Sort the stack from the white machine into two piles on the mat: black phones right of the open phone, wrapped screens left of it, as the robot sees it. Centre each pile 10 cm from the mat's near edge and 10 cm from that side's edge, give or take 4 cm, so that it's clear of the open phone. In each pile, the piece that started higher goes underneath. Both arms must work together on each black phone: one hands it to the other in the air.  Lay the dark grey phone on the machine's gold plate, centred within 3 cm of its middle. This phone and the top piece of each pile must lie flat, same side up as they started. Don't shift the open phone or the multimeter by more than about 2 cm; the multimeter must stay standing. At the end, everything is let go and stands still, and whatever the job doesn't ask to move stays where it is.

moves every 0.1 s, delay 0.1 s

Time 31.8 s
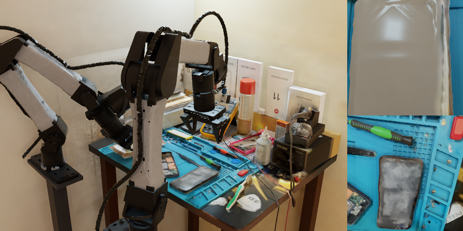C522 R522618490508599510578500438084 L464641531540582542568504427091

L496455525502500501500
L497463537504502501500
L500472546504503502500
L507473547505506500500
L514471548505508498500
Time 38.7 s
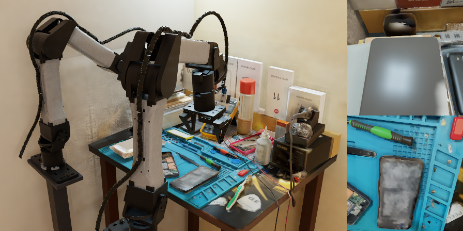C522 R522617490508599510578500437093 L489615588561557555564506423073

R500490510504510506500 L508479460513510498490
R498488512504513508500 L509473463515510496490
R498487513505514510500 L510469466516509495490
R498486513505515510500 L511468467516509495490
R497486512505516511500 L511470466516509495490
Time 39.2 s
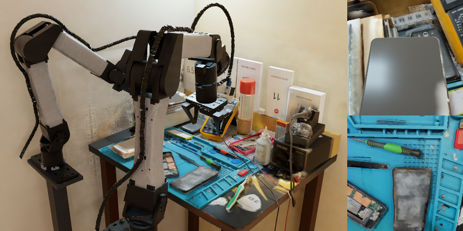C522 R523612496506599516571507430093 L490618568566557549551514415073

R497486512505516511500 L509473467515508495490
R497486513505516512500 L508474466514508495490
R497486513505517512500 L509474466514508495490
R497486513504516512500 L509473466513508494490
R497486514504516512500 L510475466512506493490
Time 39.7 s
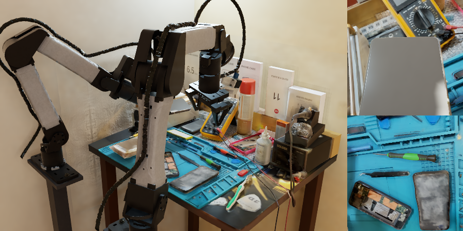C522 R523606503500597523557519420093 L493617550572553544537524410073

R497485515505517512500 L511477466511505493490
R497486514505517512500 L512478467510504493490
R493490520504514511500 L512478471509502493490
R491494524503511510500 L512477477507499492490
R489498526502509509500 L511478482506497491490
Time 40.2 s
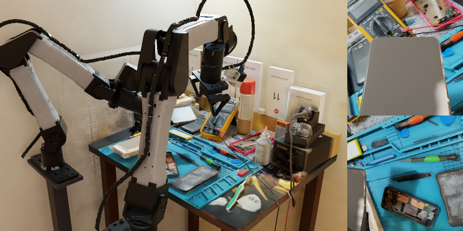C522 R523600510495595531540530413093 L497618533577551539524533409073

R487500523501507507500 L510480487504496491490
R488499518500506506500 L509482492503496492490
R491499514500504505500 L508484495502495493490
R493501511500503504500 L508484496501495493490
R494503508499502503500 L509483496501496493490
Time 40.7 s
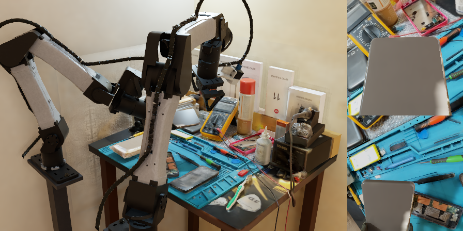C522 R521600519493594533533533412093 L499618525578549540524536410073

R493503508499502503500 L509481497501496492490
R494502509 L510479497501496492490
R495502509 L511478497501496491490
R495502507 L511477498501497491490
R496503504 L511475500500497491490
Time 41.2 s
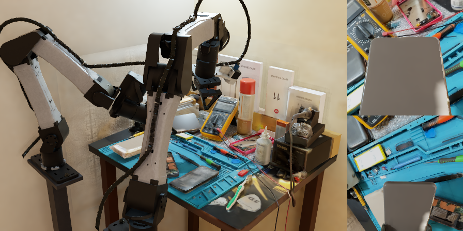C522 R519600522492594533532534411093 L499620522577550541524537410073

R497502501 L510474502500497490490
R498502500 L510474503500497491490
R498502500 L510474502501497491490
R499502500 L510474502501497491490
R499502500 L510474502501497491490
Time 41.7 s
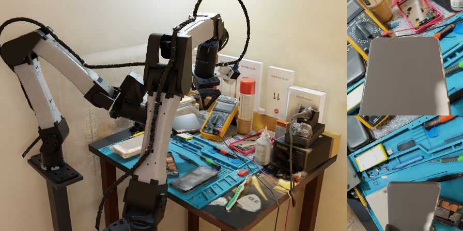C522 R519600523492594533531534411093 L500620522577549541524537410073

L509477503500498492490
L506483502500498494490
L502491501500499497490
L500496501
L499498500
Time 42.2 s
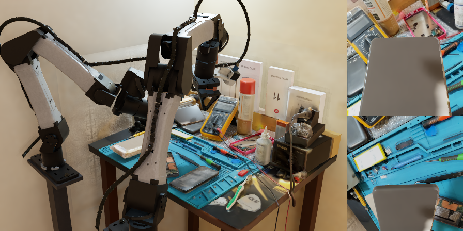C522 R519601523491594532530533411093 L502614522579544543529535411073

hold
hold
hold
hold
hold
hold
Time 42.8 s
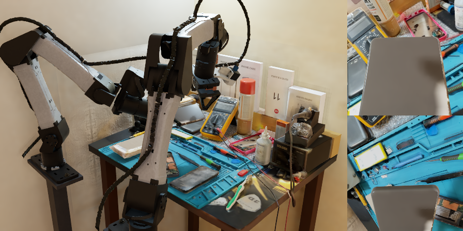C522 R518601523491594532530533411093 L502614522579543543530535411073

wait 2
R497507502
R494513504500500499500
R491521506
R492521506
R495515507503501497500
R499508508505501496500
R500502506505502496500
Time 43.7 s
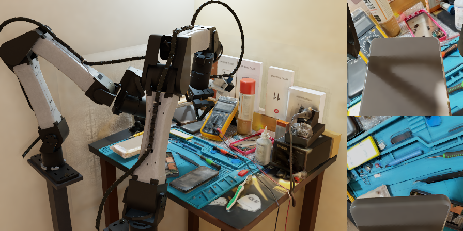C522 R514611524488595528531531410093 L502613522579543543530535411073

R502497505505502496500
R502496504505502496500
R502497502504501496500
R501499501503501496500
R501498501503501496500
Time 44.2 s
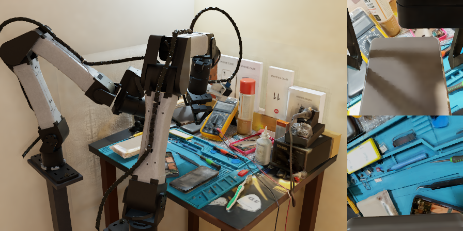C522 R513615526488595530530532410093 L502614522579543543529535411073

R502496501503501496500
R503494500503501496500
R503493499503501497500
R503493498503501497500
R503494498502501497500
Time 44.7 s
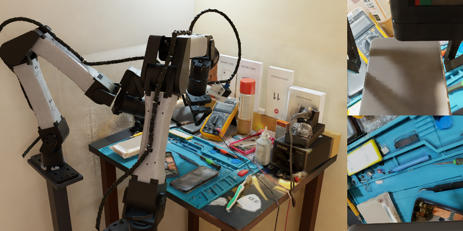C522 R513616527489595530531532411093 L502614522579543543529535411073

R502493497502501497500
R502492498503501497500
R502493499502501498500
R501495500
hold
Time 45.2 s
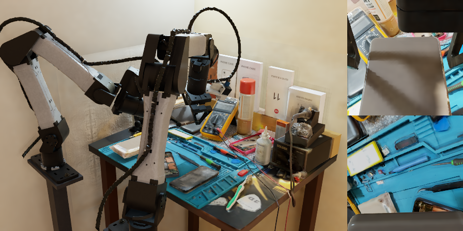C522 R514614527491594532531533411093 L502614522579543543529535411073

hold
hold
R500501501500500500466
R500501501500500500466
R500501501500500500482
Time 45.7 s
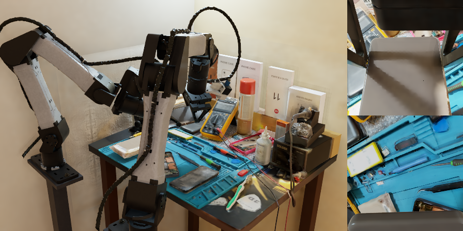C522 R514614526492594532531533411075 L502614522579543543529535411073

R500500502501499500486
R500500502501499500486
R500500502501499500486
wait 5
L500500500500500500514
L500500500500500500513
L500500500500500500511
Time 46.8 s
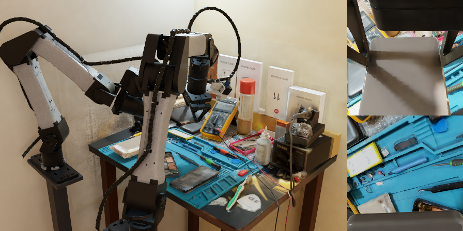C522 R514614527492594533531533411074 L502613522579543543529535411080

R500501499 L500502501
R499502497 L500503501
R499502497 L500503501
R499502497 L500503500
R499502497 L500503500
R499502497 L493496495
R499502497 L486489491
R499502497 L477478491499499501500
R499502497 L470471496498496502500
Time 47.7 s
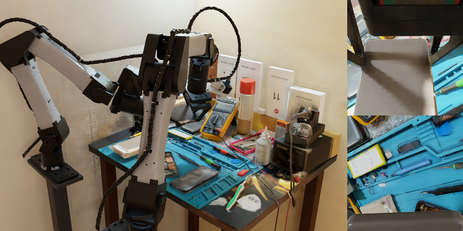C522 R514614527493594534531534411074 L501611520581542541528534410085

R499502498 L473479502498495504500
R501504494497499500490 L477490517496493507500
R503506491497497500490 L479502531495491511500
R505508487496496500490 L480502541493491511500
R504507490497496500490 L484502529494494508500
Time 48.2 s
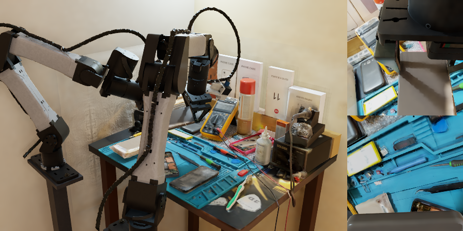C522 R514615526492595531533532411074 L494599524578543545534530411085

R506508485495495499490 L487499525492496507500
R507510481494493499490 L488499526491497508500
R508515475492491499490 L488496535490495508500
R507511480494493499490 L490501524493497507500
R507510478494492498490 L491508521492498509500
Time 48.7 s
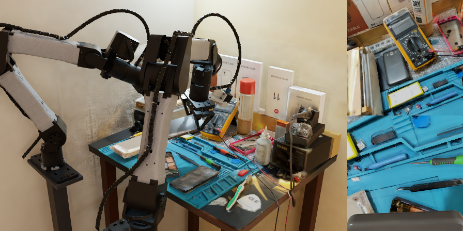C522 R515620520490597523540525412074 L490593540572549550544524413085

R507510477493490498490 L490509524490497510500
R508513472492489498490 L489504535489495509500
R508507478494492498490 L490503525491496507500
R508509476493491498490 L491507522490497508500
R508509475493490498490 L491509524489497509500
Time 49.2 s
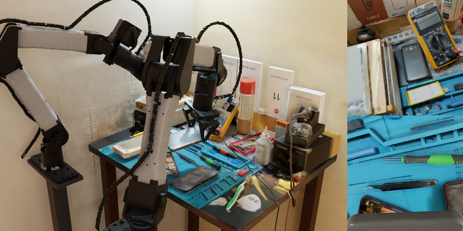C522 R517626512488598513550517415074 L487591553565557551551518416085

R508512470491489498490 L490507534487494509500
R507508475493492498490 L489508525490496508500
R507508474493491498490 L490510522489496507500
R507510473492490498490 L490512523487495508500
R509513468491488498490 L490511533485492508500
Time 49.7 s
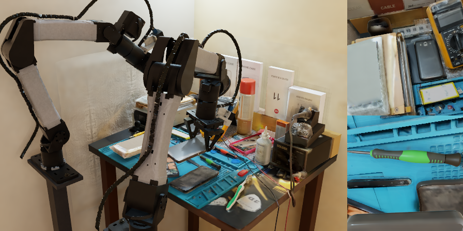C522 R519631504488599503559510420074 L486589566557565550557512418085

R509516472492490497490 L489512535485491508500
R508517478494492497490 L489514527485493508500
R506516484496493497490 L489515520486494507500
R507514490497495498490 L490514514487495506500
R507511492498496498490 L490514509488495505500
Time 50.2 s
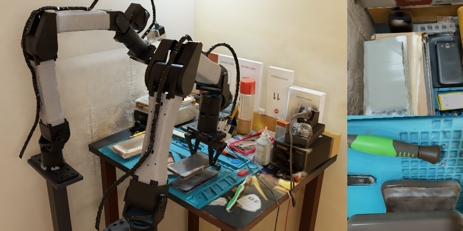C522 R520639496489599493568502427074 L484589582548574548565507424085

R507510494498498498490 L492513507489496505500
R505511493 L492513505490497505500
R504511494 L493513505491497504500
R503511494 L492513504492497504500
R503511494 L493512504492497504500
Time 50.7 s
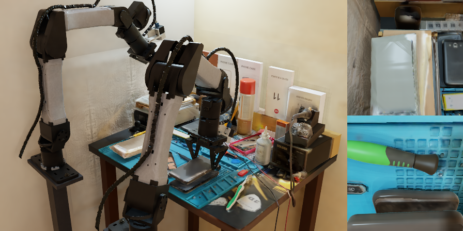C522 R521642495491599494570502429074 L482590587544578545568503427085

R503512494497500500490 L493511504492497504500
R502511494497500500490 L494511503492497504500
R502509494497501500490 L494512500493497503500
R502507493497501500490 L494513497494498503500
R502506494497501500490 L494512496494499503500
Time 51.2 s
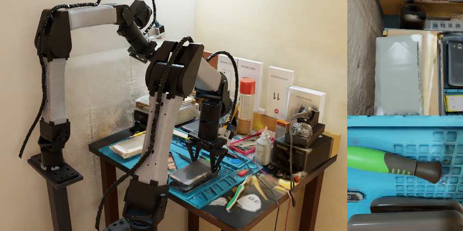C522 R521644495491599494571502429074 L482590590542579544570502428085

R502505493496501501490 L494512496495499503500
R502505493496501501490 L494512497495499503500
R502505493496501501490 L496510498495499503500
R502503494497501500490 L497509498496499502500
R501500495 L499505498
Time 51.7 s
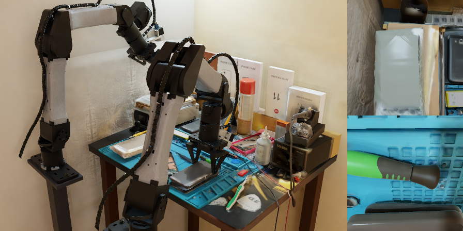C522 R522646495491599493570501429074 L481592589540582541570501429085

R500500496
R499500497
R499500498 L500498500
L500498500
L500498500
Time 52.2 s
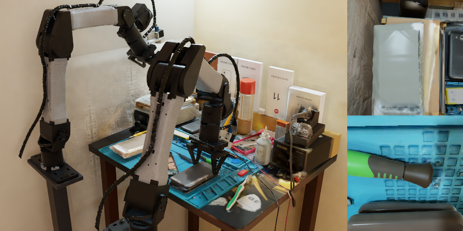C522 R522646494492599492570500429074 L481593589539583540571500429085

L500498500
L500498500
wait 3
R500500500500500500514 L507504508502500500460
R500500500500500500512 L514509516502500500460
R500500500500500500509 L522516526503499499477
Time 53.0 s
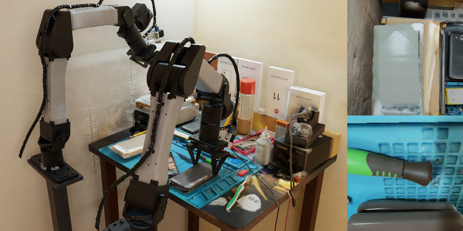C522 R522646493491599491570500429080 L481593589539583540571500429057

L529522533503499499500
R501500502 L531524535504499499500
R500493502 L532520536505499498500
R500485502 L531517537506498498500
R501478502 L531517538506498498500
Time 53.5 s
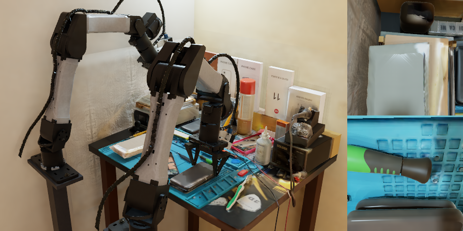C522 R522645493491599490570499429085 L490603599540582540571500430045

R501480502 L523512529505498499500
R500471500504498497500 L523515528505498499500
R499461498506496495500 L524516529505498499500
R499449499509495493500 L529519534505498499500
R500455500509496493500 L523519526504498500500
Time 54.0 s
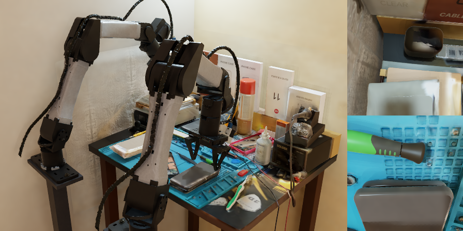C522 R522639492491599491570499429085 L498608611541580545573501431045

R501459499509495492500 L518523519503499500500
R501465497508494492500 L514524513
R501467497509493492500 L515523514503499500500
R501468497509494492500 L513526513
R500474497507494493500 L512524511
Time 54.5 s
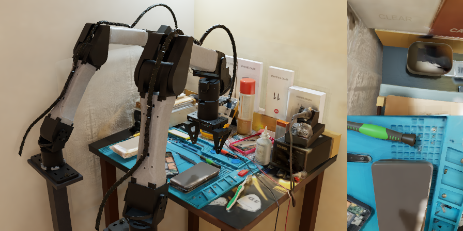C522 R522625492499600501573501432085 L503615617541579546573502432045

R500480497505495494500 L510518508
R499485497504496495500 L508514506
R499485497504496495500 L507513505
R499484498505496495500 L506516503
R499483498505496494500 L505521501
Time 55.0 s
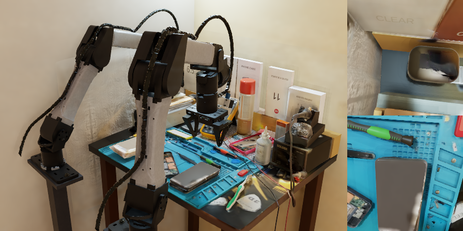C522 R523620491503600506575501434085 L505618619542577548574502432045

R499484498505496494500 L504524500
R499487499504496495500 L503522500
R499490500504497496500 L503520500
R499492500503497497500 L503519500
R498493500503498497500 L503518500
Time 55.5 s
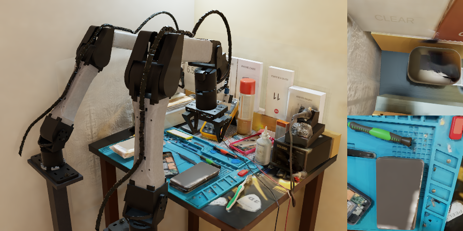C522 R523617491506599508577501436085 L505620619542577548574502432045

R499492501503498497500 L503518500
R499492501503498497500 L503518499
R499493501503498497500 L502516499
R499496501 L501511499
L500503500
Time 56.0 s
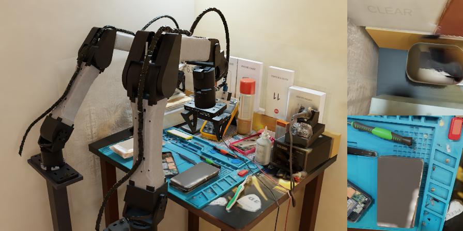C522 R522615490508599510578500437085 L506624619540578548574503432045

R501501502
R502501502 L500498501
R501501502
R501501502
hold
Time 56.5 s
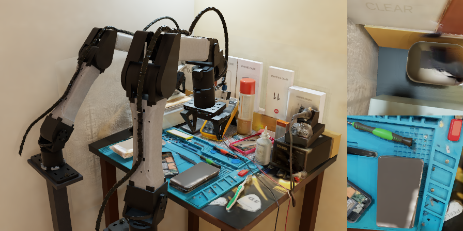C522 R522615490508599510578500438085 L506625619540578548574504433045

hold
hold
hold
L498499496500501499500
L495500492500502499500
L492499488500503499500
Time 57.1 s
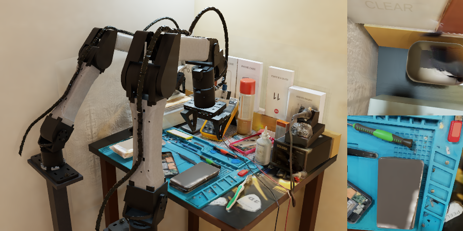C522 R522615491509599511578500438085 L506625619540578549574504433044

L487499482499505501500
L487500479498507502500
L488501477498509502500
L487501476498509502500
L485502475498509503500
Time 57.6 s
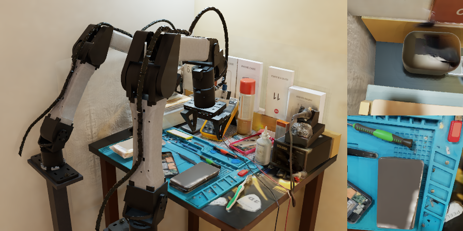C522 R522615491509599511578500438085 L504625615544576549571504430044

L482502475498507503500
L479503476497506503500
L479504478497504503500
L480505481497503503500
L484505486497503503500
